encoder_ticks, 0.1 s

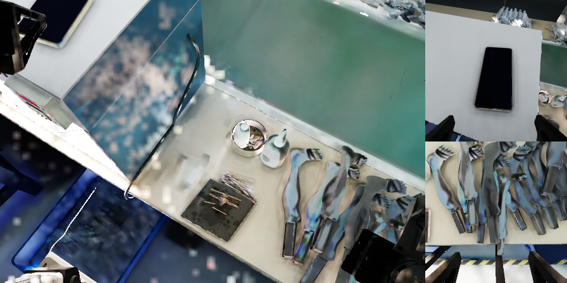R joints 6 83 78 -66 2 5, 315 -205 207, 33 -1 -94, 0 -100 0, 79. L joints 31 80 125 -81 13 9, 275 353 469, 79 22 -57, 26 -96 0, 94. Camera 150 0 756, 35 20 -91, 50 -87 0
2111,2989,2937,1293,2072,2106,79,2406,2959,3469,1128,2196,2154,94

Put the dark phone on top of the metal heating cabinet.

2111,2989,2937,1293,2072,2106,79,2409,2966,3480,1097,2207,2163,94
